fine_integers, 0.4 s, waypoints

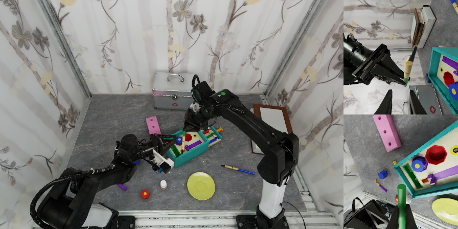R 334 -7 211, 7 50 -86, -14 -85 -51, 10. L 276 50 216, 38 -92 -3, -1 3 -100, 25. Camera -127 59 881, 63 -1 -78, -1 -100 0
33372,-670,21149,-26001,2137,-461,1010,27594,4960,21634,-3965,20353,-19795,2478

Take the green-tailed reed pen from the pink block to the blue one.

41626,-8209,27492,-26015,3630,-7336,0,26972,5658,20677,-4134,20738,-19690,2512
